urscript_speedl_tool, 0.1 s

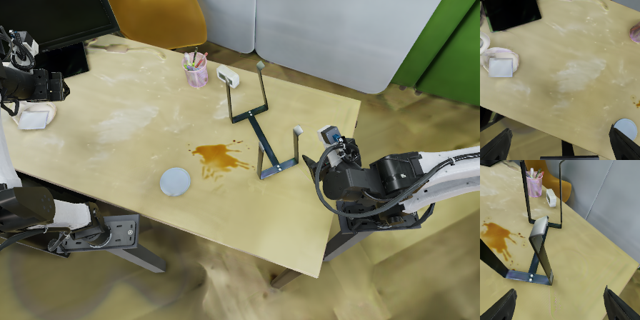R 183 754 375, -39 46 79, 85 -14 50, 81. L -475 648 484, -1 88 48, 100 -1 5, 92. Camera 955, -2 91 42, 100 2 0

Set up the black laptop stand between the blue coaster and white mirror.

speedl(in_tool([-0.015, -0.054, 0.014, 0.09, 0.19, -0.04]), a=5) # right
rq_move(43) # right
speedl(in_tool([0.000, 0.000, 0.000, 0.00, 0.00, 0.00]), a=5) # left
rq_move(0) # left
